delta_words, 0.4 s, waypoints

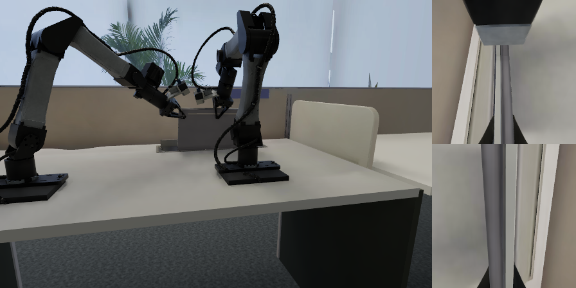R 7 97 1047, -24 92 32, -21 -37 90, 14. L -132 94 1015, 73 56 39, 21 36 -91, 13. Camera 252, 0 20 98, 100 0 0

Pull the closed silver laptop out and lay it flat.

R left 3 up 3 near 2 tipnear 1 close 14 L left 2 up 5 near 4 tipnear 1 ccw 1 tipleft 2 close 13
